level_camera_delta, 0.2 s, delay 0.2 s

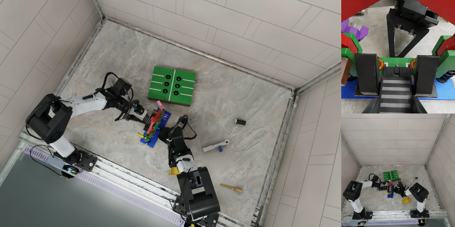R -42 995 187, -47 64 61, -59 -74 33, 0. L -121 947 226, 75 53 -39, -45 -1 -89, 36. Camera 1012, 0 97 26, 100 0 0

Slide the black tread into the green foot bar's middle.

R501509491496499499500 L511499495499498498464
